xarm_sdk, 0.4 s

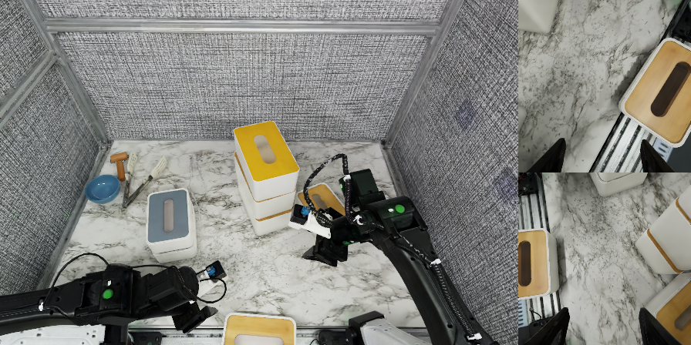R 179 -166 237, 16 56 -81, 97 -23 3, 67. L 77 75 162, 28 -49 -82, -88 -48 -1, 68. Camera -137 -43 881, 63 -1 -77, 0 -100 1
right.set_servo_cartesian([179.2, -166.3, 236.6, 177.9, -35.8, 77.7])
right.set_gripper_position(606)
left.set_servo_cartesian([77.4, 74.8, 162.4, -179.1, -34.6, -61.7])
left.set_gripper_position(616)

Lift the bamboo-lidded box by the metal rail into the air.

right.set_servo_cartesian([172.8, -158.3, 218.9, 181.0, -37.3, 79.0])
right.set_gripper_position(601)
left.set_servo_cartesian([9.3, 42.8, 151.0, -179.9, -36.0, -82.6])
left.set_gripper_position(622)
